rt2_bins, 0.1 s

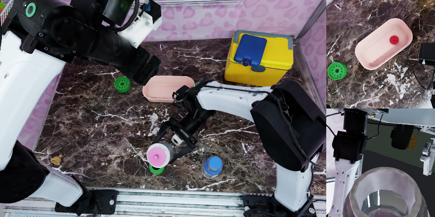R 139 40 151, -70 70 -18, -68 -72 -15, 66. L 312 89 346, 49 -24 -84, -63 -77 -14, 91. Camera -4 -8 699, 46 9 -88, 4 -100 -8

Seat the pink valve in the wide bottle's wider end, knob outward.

0 128 128 128 128 128 128 188 135 131 120 136 131 123 1
